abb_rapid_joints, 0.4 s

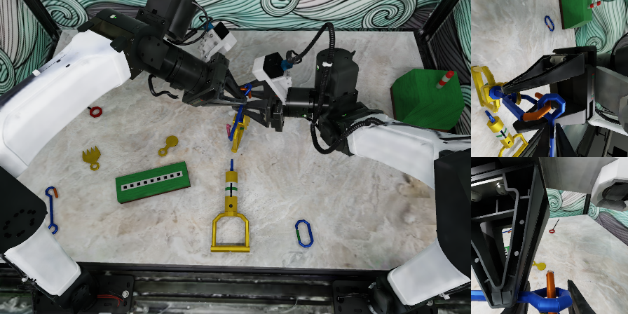R joints 22 100 55 27 -57 -16, 362 -13 197, 18 97 -17, 98 -18 0, 37. L joints -29 108 100 -53 43 -27, 336 -8 230, -2 -77 -64, -24 -61 75, 6. Camera -2 -18 698, 42 3 -91, 2 -100 -2
T_ROB_R: MoveAbsJ [21.6,100.2,54.6,26.9,-56.7,-16.0], vmax, fine, tool0;
T_ROB_R: g_MoveTo 37.3;
T_ROB_L: MoveAbsJ [-28.7,107.8,99.7,-53.0,42.8,-26.7], vmax, fine, tool0;
T_ROB_L: g_MoveTo 5.7;

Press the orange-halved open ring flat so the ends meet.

T_ROB_R: MoveAbsJ [21.7,100.3,54.7,26.9,-56.7,-16.0], vmax, fine, tool0;
T_ROB_R: g_MoveTo 29.9;
T_ROB_L: g_MoveTo 0.0;
